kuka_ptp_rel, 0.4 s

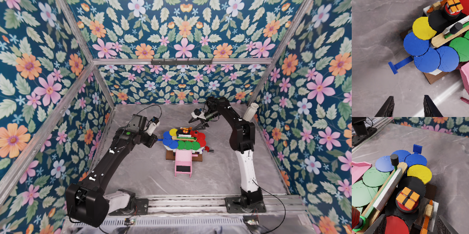R joints 14 138 131 -85 -61 -95, 409 -48 159, -26 84 -48, 95 30 1, 59. L joints -16 71 64 -48 12 14, 298 181 194, 46 -34 -82, -58 -82 2, 37. Camera -119 62 883, 64 -1 -77, -1 -100 0

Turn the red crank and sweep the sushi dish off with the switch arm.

R: PTP_REL {A1 -4.44, A2 -9.19, A3 -14.30, A4 8.43, A5 0.79, A6 3.95}
R: GRIP(54.3)
L: PTP_REL {A1 -5.06, A2 10.98, A3 7.98, A4 1.17, A5 6.59, A6 9.55}
L: GRIP(37.6)
